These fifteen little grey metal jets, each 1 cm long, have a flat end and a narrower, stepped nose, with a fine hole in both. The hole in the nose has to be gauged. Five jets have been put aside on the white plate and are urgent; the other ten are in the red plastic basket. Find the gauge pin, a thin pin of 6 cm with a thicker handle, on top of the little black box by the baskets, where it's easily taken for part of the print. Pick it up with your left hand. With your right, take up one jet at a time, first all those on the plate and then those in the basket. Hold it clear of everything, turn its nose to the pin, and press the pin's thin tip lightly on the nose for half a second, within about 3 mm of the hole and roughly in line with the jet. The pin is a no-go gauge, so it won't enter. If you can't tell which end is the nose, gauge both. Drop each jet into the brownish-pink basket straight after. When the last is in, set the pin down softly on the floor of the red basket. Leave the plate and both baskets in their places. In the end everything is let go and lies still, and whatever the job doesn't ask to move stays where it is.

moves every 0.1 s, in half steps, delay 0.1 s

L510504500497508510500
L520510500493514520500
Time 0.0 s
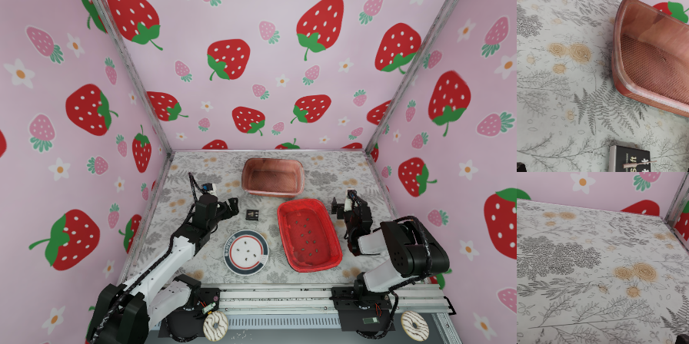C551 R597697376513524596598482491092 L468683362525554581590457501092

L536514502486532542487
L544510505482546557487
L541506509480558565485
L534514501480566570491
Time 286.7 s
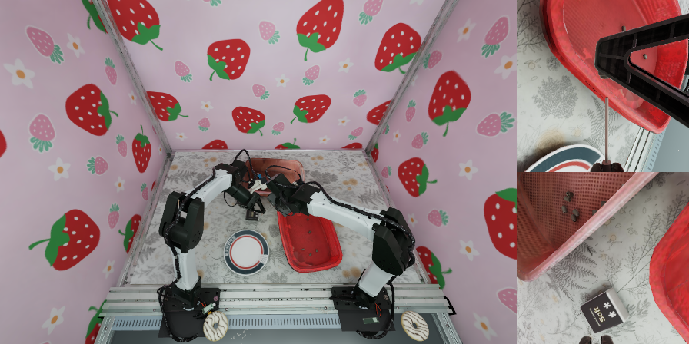C551 R517686365477583552565553445006 L507688352572564471545427449004

L504502511507500500497
L501502508
L501502506
L501500506
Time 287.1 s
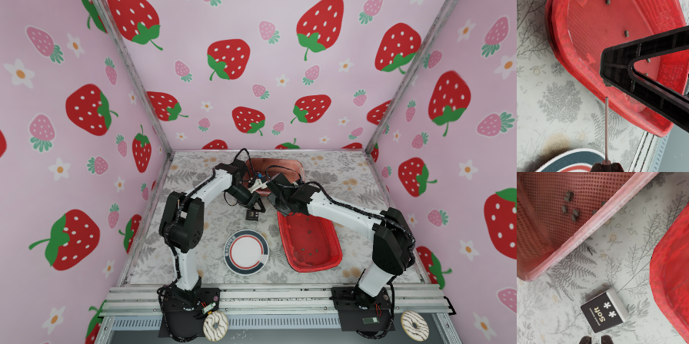C551 R517686365477583552565553445006 L507688353572564473545428447004

L500500503
hold
hold
hold
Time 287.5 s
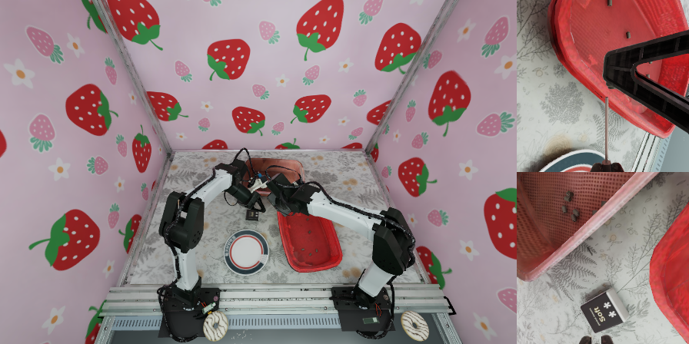C551 R517686365477583552565553445006 L507688354572565474545428447004

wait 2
L501498498
L504496498500502497497
L504496498
L504496498
L504496498
L504496498
L504496498
L504496498
L504496498
L503496500
L503496500
L503496500
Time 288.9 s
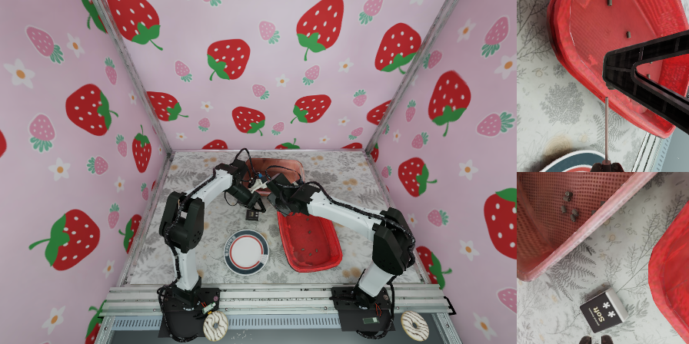C551 R517686365477583551565552444006 L507688353571565473545428446004

L503496500
L503496500
hold
hold
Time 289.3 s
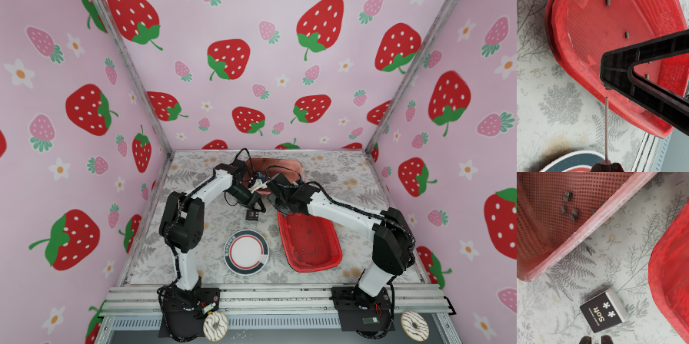C551 R517686365477583551565552444006 L507688353572564473544428447004

hold
hold
hold
hold
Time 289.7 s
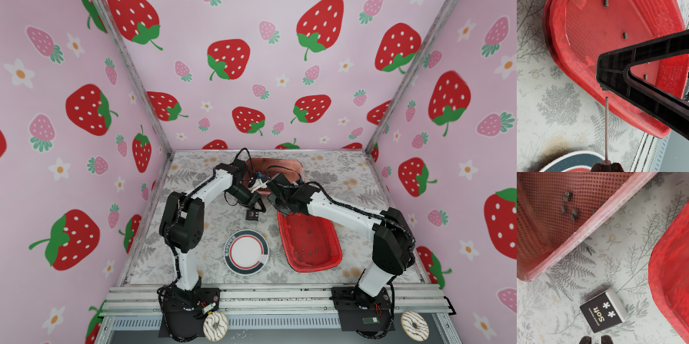C551 R517686365477583551565552444006 L507688353572564473544428447004

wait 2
L499504502
L500504503503500502497
L502504504
L502506507506500502497
L504506511509500502497
L505506516512500501497
L502506514509500502497
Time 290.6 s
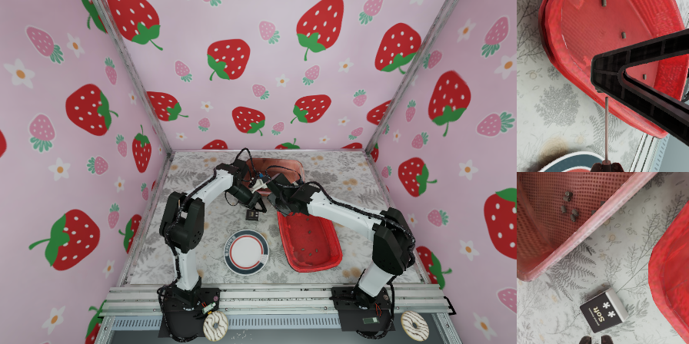C551 R517686365477583551565552444006 L508688353572564473543428446004

L500506513508500503497
L499506512508500503497
L499508512506498502497
L497508510506498502497
L497508510505498504497
L498508509505498504497
L498508509505500504497
L498508509505500504497
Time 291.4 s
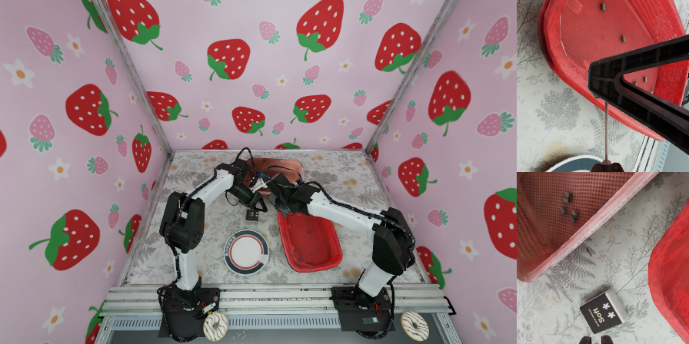C551 R517686365478583552565552444006 L509687354572564474543429444004

L497508508
L497506508
L498504506
L499504504
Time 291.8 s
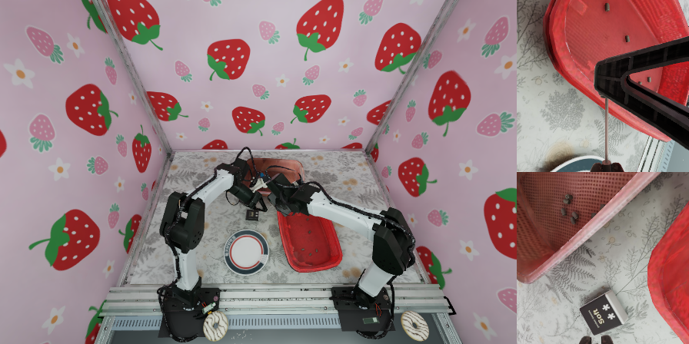C551 R517686365478583552565552444006 L508688354571565475544430443004

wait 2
R502500504 L492500497494498501497
R506502509 L487498490487496500497
R522500527 L485498486484496501497
R537500543500502500500 L483496482482494501497
R556500578494512501500 L483496482482496501497
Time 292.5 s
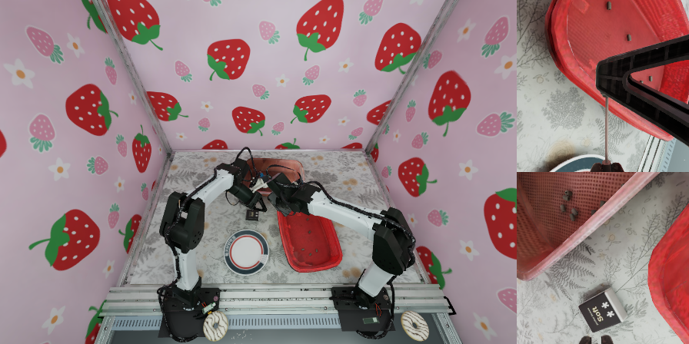C551 R518687366476583550565552445006 L508688354571566475544430444004

R570498606492522501500 L486496482483496499497
R560498629489528502500 L491496478483498499497
R548508632484532501500 L494496478484498501497
R531518611481528498500 L495496476484500501497
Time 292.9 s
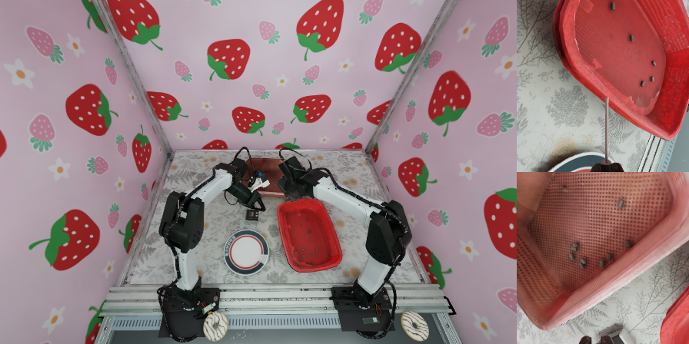C551 R528684382480584550557552436006 L507688355571566475545430445004

R523522593481524498500 L497496475484500501497
R520520563485518496500 L499496479486500499497
R521518546488516496500 L499496482488500499497
R519520525491512496517 L501496483488500499497
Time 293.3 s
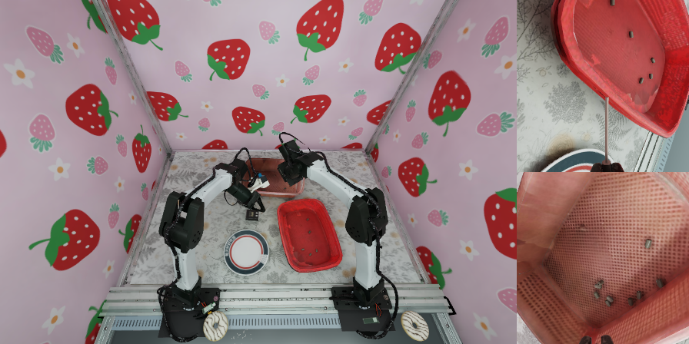C551 R529685397483587547550549428006 L507688354571566474546429446004

R517518518492510497517 L501494483488500499497
R516518512495508496510 L501496483488500499497
R515516514495508496500 L501496486490500497497
R515516516497510498500 L503494490492500497497
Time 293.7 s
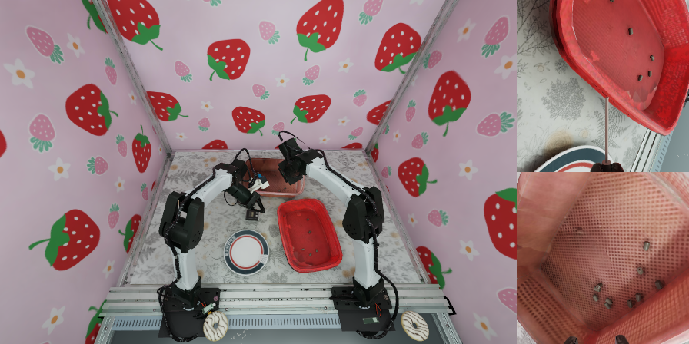C551 R529685397484588545550546427022 L506688353570566473546429447004

R515516516497510498500 L503496492495500496497
R515516514498508496500 L501498496
R511510508500506497500
R506502505
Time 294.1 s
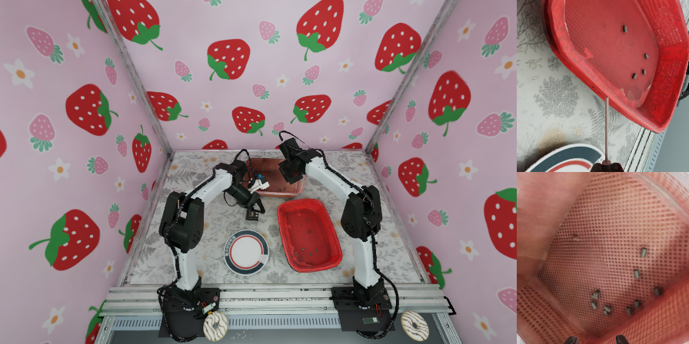C551 R531687399486589543548545424022 L506688352571564471545427449004

R502496504
R502496504
R500496503
R500496503
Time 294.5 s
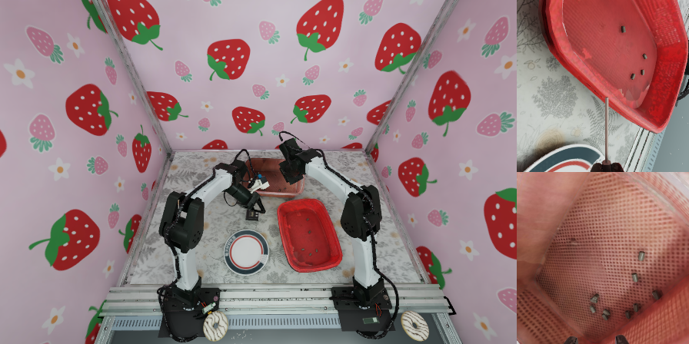C551 R531688399487589544547544424022 L507687352571564471545427449004

R499496502
R497496500
R499496502
R497496500
R497496500
R499496502
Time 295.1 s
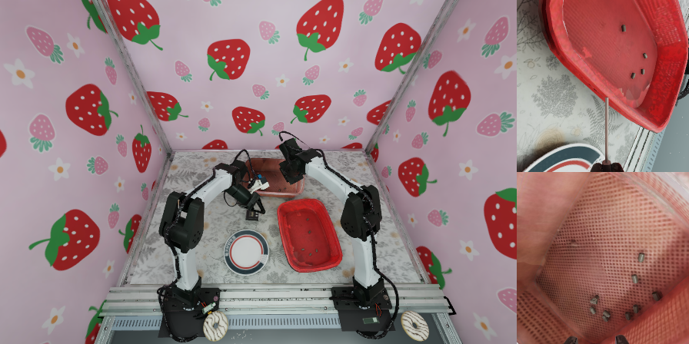C551 R532688399487589544547544424022 L506688352571564471545426449004

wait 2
R498496496
R498494489
R498486456498494499500
R501478426498492499500
R506474376491488496500
R502464346488484493500
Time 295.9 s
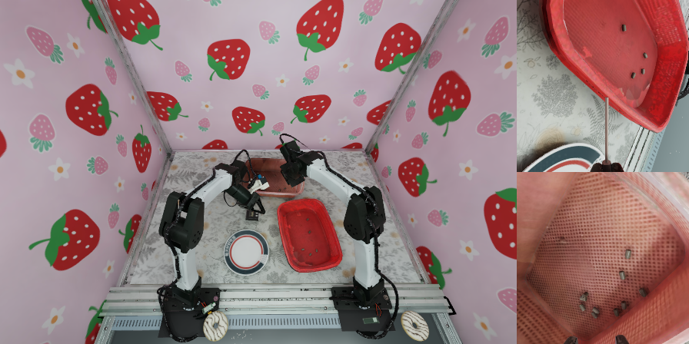C551 R533688394488590542549543424022 L506688351571564471545426450004

R511474327477482487500
R526492317467482480500
R546514314461484473500
R558526308457484467500
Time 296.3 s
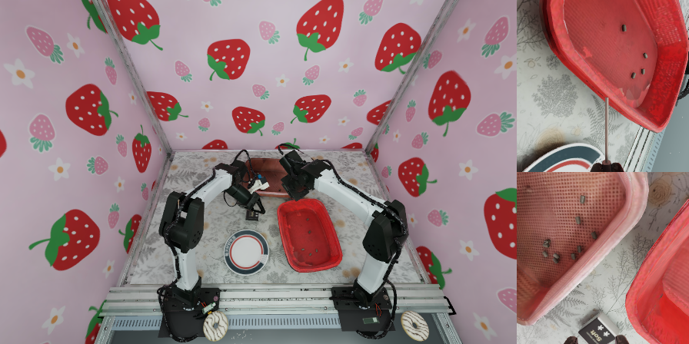C551 R532681370487593535558536427022 L506688352571564471545426450004

R571544308457484465500
R580558312457486465500
R589582324459486464500
R589598337461488465500
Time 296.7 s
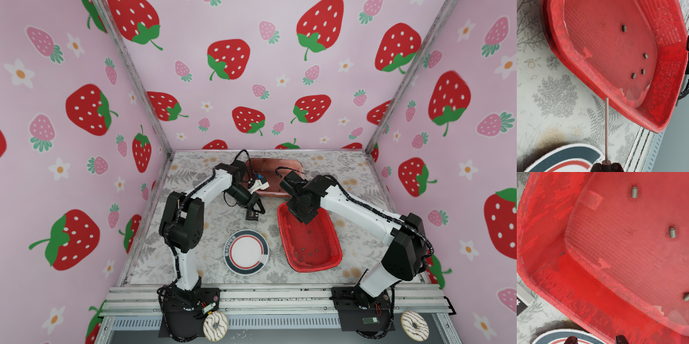C551 R539687344497598518568515428022 L506688352571564471545426449004

R579594367469490471500
R564582393476492479500
R539556432484496488500
R524540455489498494500
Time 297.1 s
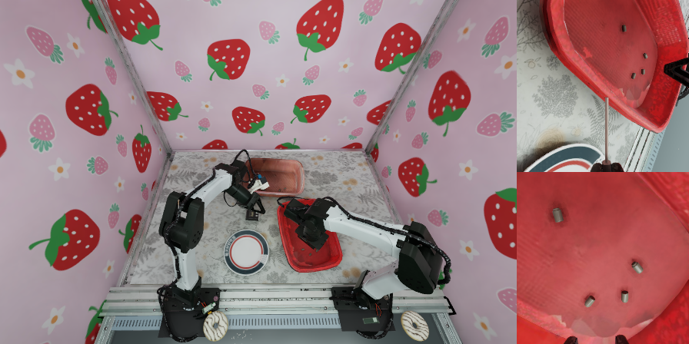C551 R550700325511599505573496432022 L506688352571564471545426449004

R513524472492500497500
R515516474492500497500
R515510474491500496500
R516510472489500494500
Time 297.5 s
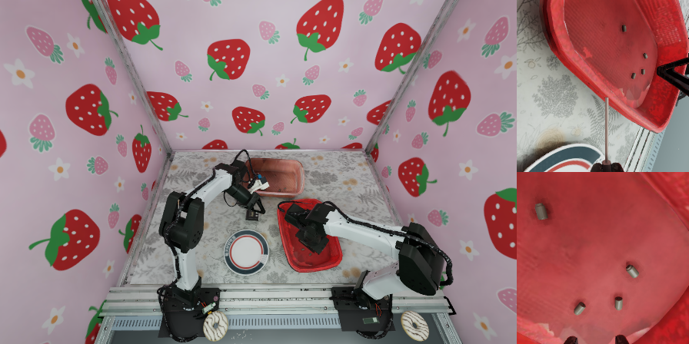C551 R550703324510599506573497432022 L506688352571564471545426449004

R519510472490498493500
R520510470489498492500
R518508473490500493500
R516502479492500494500
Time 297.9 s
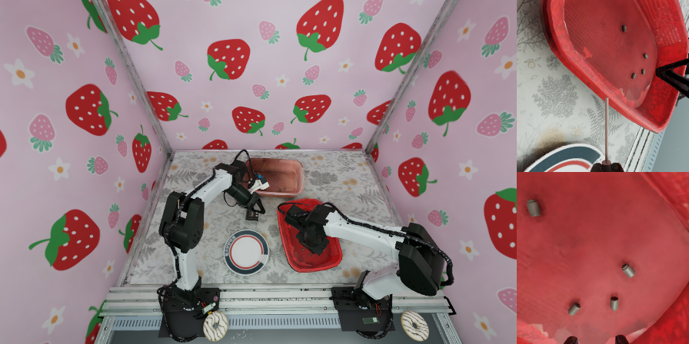C551 R551704323511599505574495433022 L506688352571564471545426449004

R511500486495500496500
R509500492
R505500496
hold
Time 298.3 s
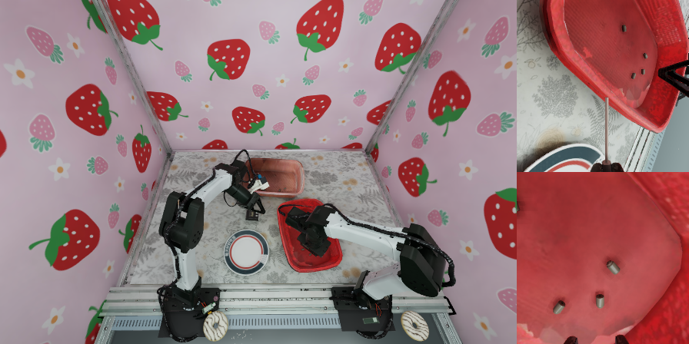C551 R552704321512599502574492433022 L506688352571564471545426449004

hold
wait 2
R502520504502504501500
R502538507503508502500
R503550510505510504500
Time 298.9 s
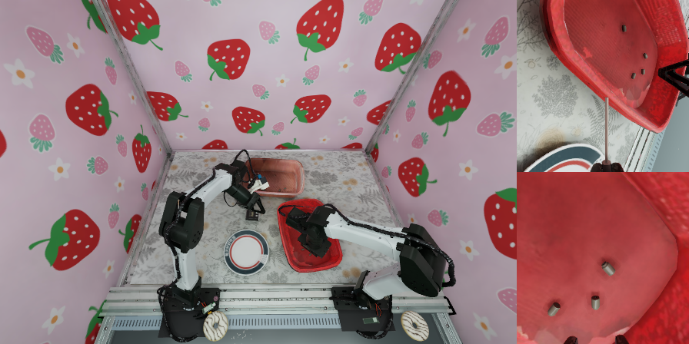C551 R553705320513599501573491433022 L506688352571564471545426449004

R495548516505510506500
R488538519507508508500
R488530519505506506500
R489520517505504504500
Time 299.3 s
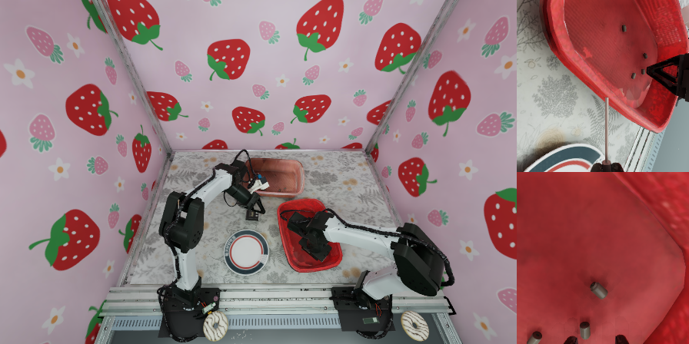C551 R554712319513599501572492431022 L506688352571564471545426449004

R491512516505504504500
R493510512
R496508512
R497508510
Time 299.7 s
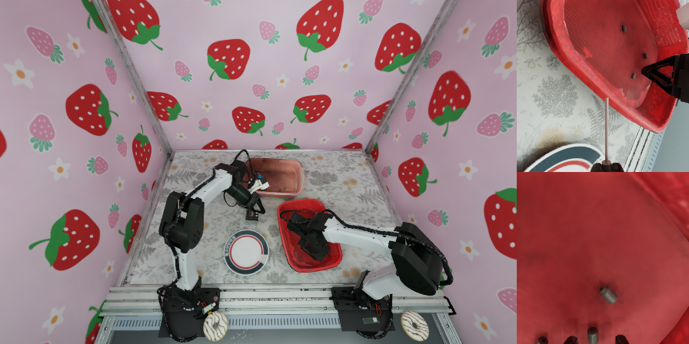C551 R554713320512599502571493430022 L506688352571564471545426449004

R497506510
R498506509
R498506506
R500504503
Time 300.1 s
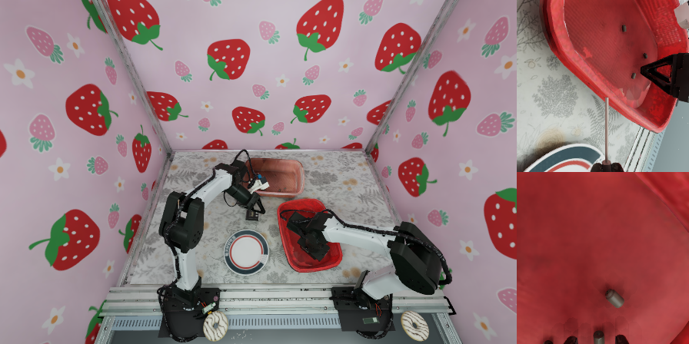C551 R553713321511599503571494429022 L506688352571564471545426449004

hold
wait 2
R502502501498500499500
R503506500496500495500
R504506498
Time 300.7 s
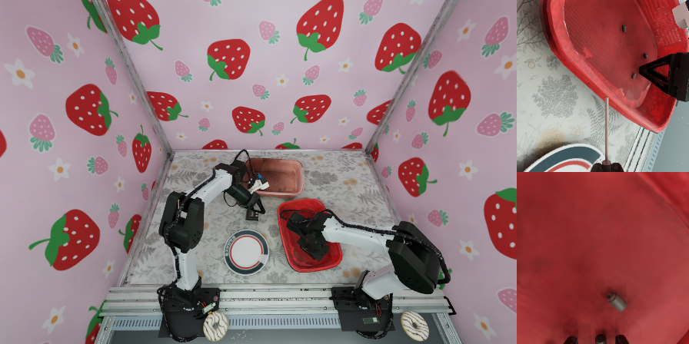C551 R553714321511599503570494429022 L506688352571564471545426449004

R501504498
hold
R500500500
R500500500498498499484
